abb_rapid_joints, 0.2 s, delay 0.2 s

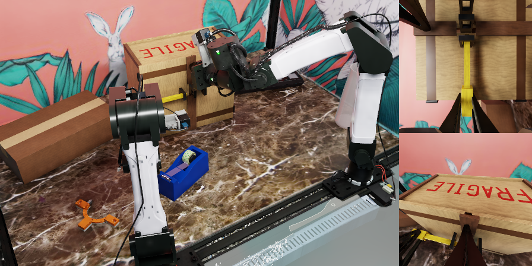R joints 49 97 65 11 40 15, 403 -20 228, 96 9 -27, 9 -100 -1, 0. L joints -20 104 30 73 12 90, 408 113 149, 84 -54 -1, -1 0 -100, 17. Camera -474 480 797, 67 -40 -62, -51 -86 0
T_ROB_R: MoveAbsJ [49.3,96.9,65.0,11.0,40.4,15.1], vmax, fine, tool0;
T_ROB_R: g_MoveTo 0.0;
T_ROB_L: MoveAbsJ [-20.0,103.9,30.1,73.5,12.0,90.5], vmax, fine, tool0;
T_ROB_L: g_MoveTo 17.3;

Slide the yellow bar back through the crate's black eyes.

T_ROB_L: MoveAbsJ [-23.1,105.0,31.3,72.3,8.5,90.6], vmax, fine, tool0;
T_ROB_L: g_MoveTo 2.7;
